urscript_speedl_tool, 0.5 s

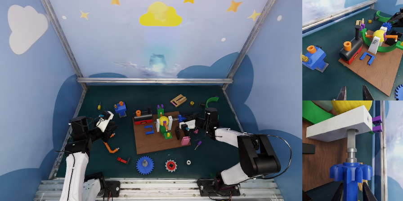R 222 776 503, -64 47 61, -10 -83 54, 26. L -177 670 387, 60 42 67, 75 0 -67, 23. Camera 879, 1 77 64, 100 -2 0

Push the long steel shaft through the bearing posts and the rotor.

speedl(in_tool([0.023, 0.000, 0.010, -0.02, 0.02, -0.02]), a=5) # right
rq_move(186) # right
speedl(in_tool([0.000, 0.000, 0.000, 0.00, 0.00, 0.00]), a=5) # left
rq_move(193) # left
